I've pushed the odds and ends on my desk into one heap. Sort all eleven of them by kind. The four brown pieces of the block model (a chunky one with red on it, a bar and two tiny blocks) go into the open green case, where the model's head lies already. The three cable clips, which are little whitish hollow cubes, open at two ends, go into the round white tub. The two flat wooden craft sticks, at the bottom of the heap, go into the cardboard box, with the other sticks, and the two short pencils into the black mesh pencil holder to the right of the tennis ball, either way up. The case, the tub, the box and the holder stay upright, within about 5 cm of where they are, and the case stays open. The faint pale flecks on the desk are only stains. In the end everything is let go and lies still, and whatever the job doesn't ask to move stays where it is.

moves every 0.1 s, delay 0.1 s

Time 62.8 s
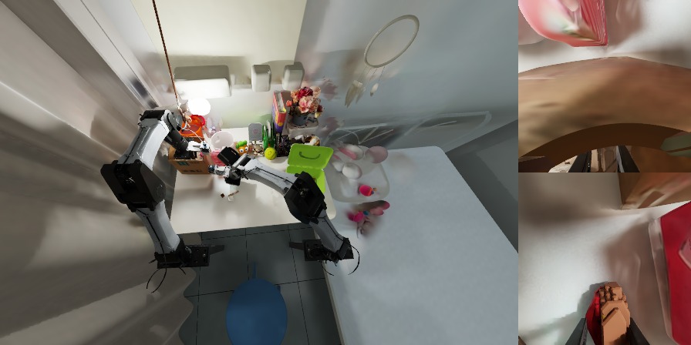C565 R466675326461591514513490599033 L426658342516598494499494400022

R549459493498500498490 L501464500509499496500
R552454499499500499490 L502453501512499495500
R548449506501500501490 L503445501514498494500
R532450506503499504490 L502450502513499495500
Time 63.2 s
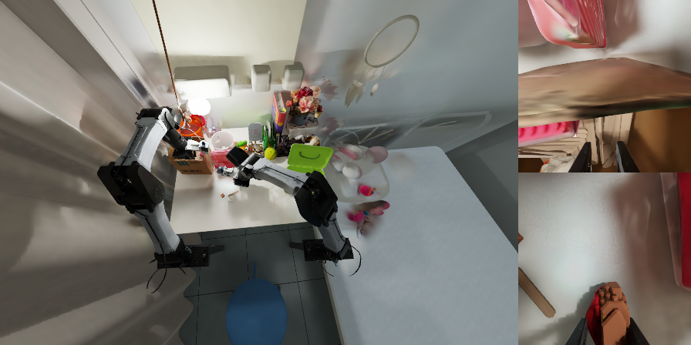C565 R481674323469594510514495599033 L427653341517598497499497400022

R529449503503498505490 L502450501513498495500
R532449502503497506490 L502451499513497495500
R538449500502497505490 L503449496513496494500
R531451502503498506490 L502454496512496494500
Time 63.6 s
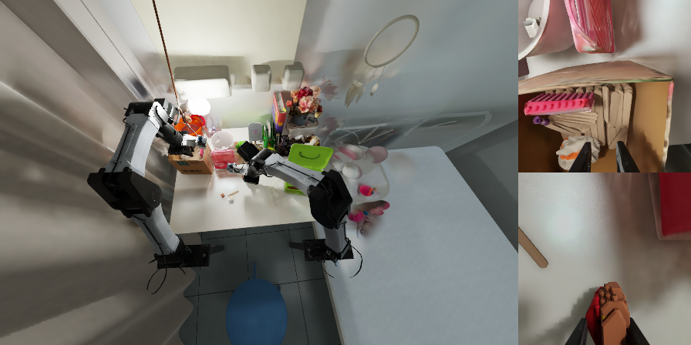C565 R492669324471595509516496599033 L428643342519598505499505400022

R531452503504498506490 L509464486509494496500
R533455500503497506490 L517475477505492498500
R539456497502497505490 L524483469503490500500
R532458498503497505490 L522485478504492501500
